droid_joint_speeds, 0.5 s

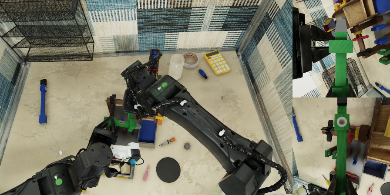R joints 40 103 102 -60 -6 50, 328 -4 212, 28 38 -88, -8 -91 -42, 14. L joints -64 67 49 -11 -48 89, 261 61 250, 92 -20 -34, -23 42 -88, 20. Camera 19 -46 827, 49 -2 -87, -5 -100 -1

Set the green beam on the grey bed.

[0.00, 0.00, 0.00, 0.00, 0.00, 0.00, 1.00, -0.05, 0.09, 0.02, 0.04, -0.04, -0.04, 1.00]
